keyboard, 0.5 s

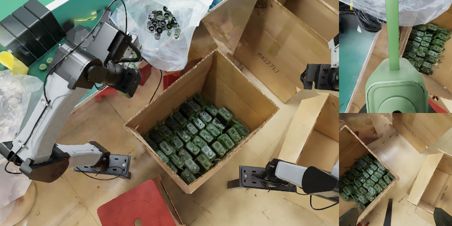R 440 611 327, 6 88 47, 100 -2 -9, 92. L -128 616 331, 18 91 37, 89 1 -45, 49. Camera 1487, 0 94 34, 100 0 0

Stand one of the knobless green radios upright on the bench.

L> a51 f5 w28 i2 e7 j3 x19
